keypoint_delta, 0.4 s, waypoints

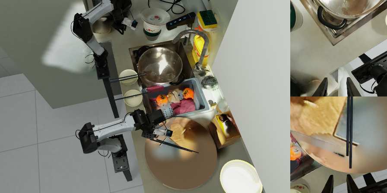R 32 1289 438, 28 96 6, -31 15 -94, 24. L -158 1244 1102, 15 99 -7, -37 -1 -93, 33. Camera 1440, -1 89 45, 100 1 0

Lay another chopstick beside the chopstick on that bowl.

R489505479505496511505499501 L500500500498500496501500504
